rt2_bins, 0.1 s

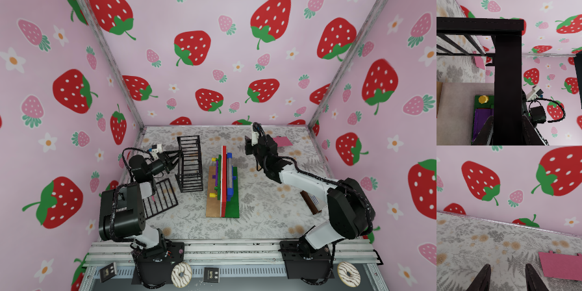R 440 -95 246, 95 20 -24, 21 -98 3, 35. L 363 236 215, 61 -79 -1, 0 -1 100, 26. Camera -117 65 878, 62 -1 -78, -1 -100 0

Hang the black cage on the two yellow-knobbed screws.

0 128 128 128 128 128 128 157 121 125 126 127 130 124 255
